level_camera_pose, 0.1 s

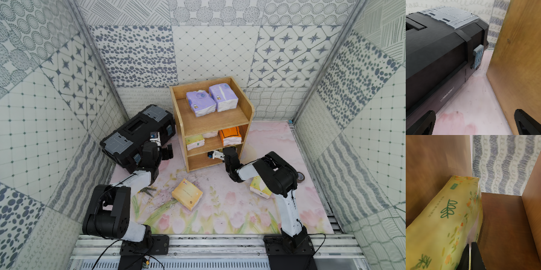R 141 830 607, 1 29 96, 1 -96 29, 0. L -217 747 545, 2 43 90, 100 -8 1, 91. Camera 900, 0 77 64, 100 0 0
R535707402501529596501404529000 L446687386502543590600492501091

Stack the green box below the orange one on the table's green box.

R535710401501532595499405532000 L446687386502542591600492501091
